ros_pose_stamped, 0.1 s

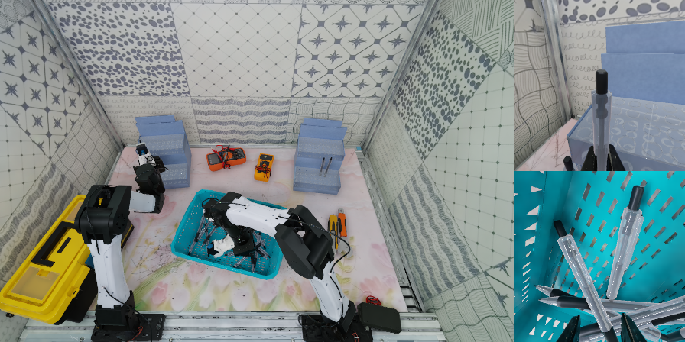R 219 -43 53, -8 -24 -97, 97 19 -13, 32. L 563 367 153, 89 45 5, 45 -89 -5, 9. Camera -115 -67 888, 63 0 -78, 0 -100 1
right_pose: {position: {x: 0.2189, y: -0.0430, z: 0.0528}, orientation: {x: 0.625, y: 0.770, z: -0.121, w: 0.047}}
right_gripper: {position: 0.0324}
left_pose: {position: {x: 0.5633, y: 0.3672, z: 0.1531}, orientation: {x: -0.676, y: -0.142, z: -0.699, w: 0.187}}
left_gripper: {position: 0.0086}

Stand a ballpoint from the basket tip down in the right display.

right_pose: {position: {x: 0.2156, y: -0.0436, z: 0.0375}, orientation: {x: 0.625, y: 0.770, z: -0.123, w: 0.047}}
right_gripper: {position: 0.0328}
left_pose: {position: {x: 0.5623, y: 0.3672, z: 0.1370}, orientation: {x: -0.677, y: -0.142, z: -0.697, w: 0.187}}
left_gripper: {position: 0.0000}
